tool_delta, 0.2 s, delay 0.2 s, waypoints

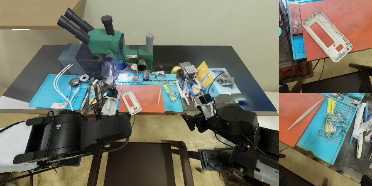R 245 443 140, -32 69 65, 90 1 43, 94. L -96 402 122, 16 79 59, 97 -4 -22, 90. Camera 541, -1 87 48, 100 1 0

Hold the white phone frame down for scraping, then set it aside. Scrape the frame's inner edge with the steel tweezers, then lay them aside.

R500500500500499500501 L492487505505499501501
